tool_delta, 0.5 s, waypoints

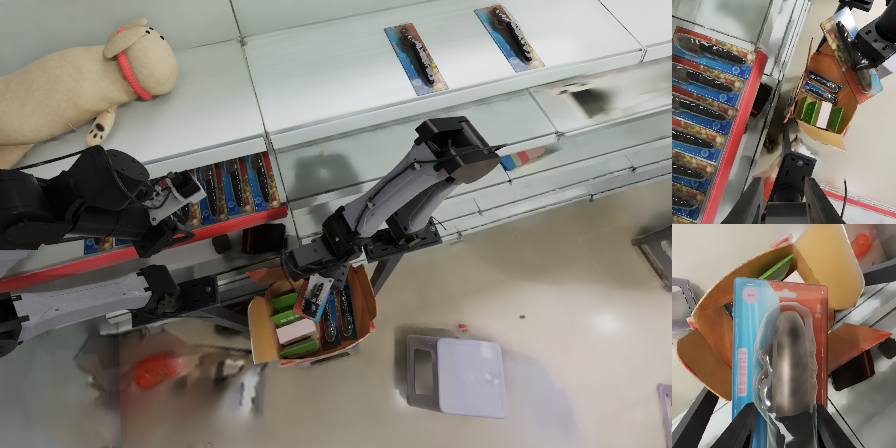R -42 779 172, -23 96 -15, -93 -17 31, 41. L -284 545 219, 35 90 25, 58 0 -81, 30. Camera 816, 0 92 39, 100 0 0

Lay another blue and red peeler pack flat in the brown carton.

R471409682530498448459 L500500500500500500499
